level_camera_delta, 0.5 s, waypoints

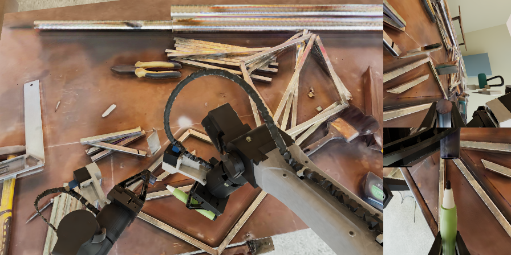R 2 600 147, -52 84 -18, 37 41 84, 16. L -99 586 195, 46 23 86, 32 -94 8, 18. Camera 702, 0 88 47, 100 0 0

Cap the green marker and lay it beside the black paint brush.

R500500500500500500485 L515479501509500496486
